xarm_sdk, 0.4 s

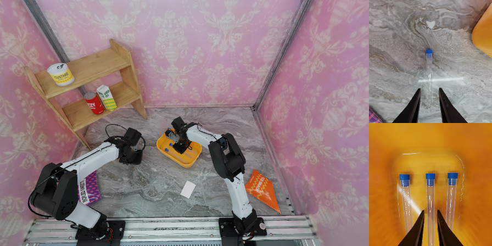R 387 -36 22, 16 21 -96, 80 -59 0, 23. L 299 192 68, 25 -1 -97, -7 -100 0, 34. Camera -115 -55 870, 64 -1 -77, -2 -100 0
right.set_servo_cartesian([387.5, -36.0, 22.4, 179.9, -15.3, 53.6])
right.set_gripper_position(206)
left.set_servo_cartesian([299.3, 192.4, 68.2, -179.8, -14.8, -4.0])
left.set_gripper_position(300)

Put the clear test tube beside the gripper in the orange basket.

right.set_servo_cartesian([376.1, -58.8, 98.2, 180.1, -20.5, 51.1])
right.set_gripper_position(207)
left.set_servo_cartesian([299.3, 192.3, 68.5, -179.8, -14.9, -4.1])
left.set_gripper_position(302)
